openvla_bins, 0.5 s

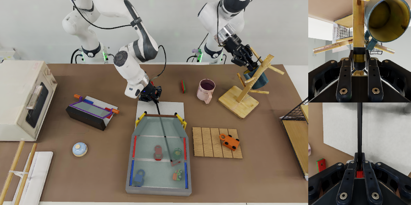R 11 -8 1037, 43 50 75, -89 39 25, 9. L 447 -167 900, 67 74 4, 65 -61 45, 24. Camera 886, 1 -58 -82

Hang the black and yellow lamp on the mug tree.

122 125 132 133 120 117 0 117 115 128 129 127 129 174
